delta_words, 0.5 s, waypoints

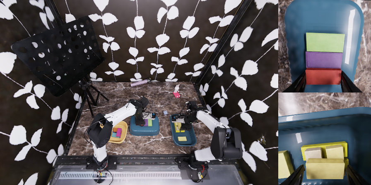R 343 849 351, -22 98 4, 13 -1 99, 73. L 33 811 363, 22 97 0, 1 0 -100, 62. Camera 899, 1 78 62, 100 -2 0

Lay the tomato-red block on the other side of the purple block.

R away 2 tipaway 0 open 1 L right 1 down 1 near 1 tipaway 0 close 10
